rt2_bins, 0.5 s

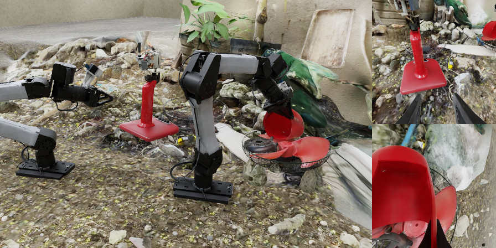R 210 -580 211, 7 -65 -76, -39 -72 58, 4. L 170 107 248, 71 -63 -31, -67 -74 0, 46. Camera -841 -418 622, 89 19 -41, 21 -98 0

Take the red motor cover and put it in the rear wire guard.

0 128 128 127 128 129 129 255 128 128 128 128 128 128 131
